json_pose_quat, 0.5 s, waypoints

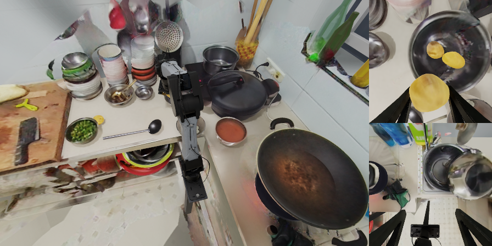R 276 -320 303, 45 2 -89, 2 -100 -1, 92. L -6 707 122, 14 33 -94, 93 -37 1, 64. Camera -111 1 778, 15 60 -79, 97 -24 1
{"right": {"position": [0.276, -0.320, 0.303], "rotation": [0.006, -0.973, -0.009, -0.229], "gripper": 0.092}, "left": {"position": [-0.006, 0.707, 0.122], "rotation": [0.098, -0.813, -0.554, -0.151], "gripper": 0.064}}

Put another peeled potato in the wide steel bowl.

{"right": {"position": [0.276, -0.320, 0.304]}, "left": {"position": [0.077, 0.767, 0.130], "rotation": [0.127, -0.903, -0.391, -0.124], "gripper": 0.028}}
